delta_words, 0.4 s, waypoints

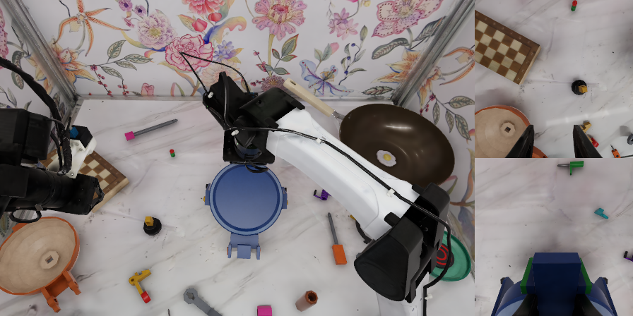R 32 518 379, 2 90 43, 100 0 -5, 30. L -284 492 260, 7 91 41, 99 0 -17, 41. Camera 696, 1 81 58, 100 -1 0

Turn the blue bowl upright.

R left 4 up 4 tipleft 1 close 30 L right 0 tipaway 0 close 1
